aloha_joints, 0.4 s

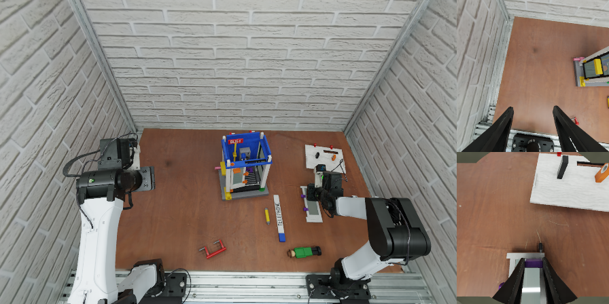R joints 1 93 32 14 0 1, 370 -303 30, 67 0 -74, -2 -100 -1, 25. L joints 8 63 79 -73 0 0, 248 338 292, 55 7 -83, 14 -99 0, 59. Camera -121 68 897, 62 0 -78, 1 -100 1
[0.135, 1.099, 1.375, -1.266, -0.007, -0.004, 0.66, 0.015, 1.624, 0.559, 0.236, 0.008, 0.022, 0.29]

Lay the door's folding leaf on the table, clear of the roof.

[0.135, 1.099, 1.375, -1.266, -0.007, -0.004, 0.66, 0.015, 1.605, 0.548, 0.232, -0.005, 0.030, 0.13]
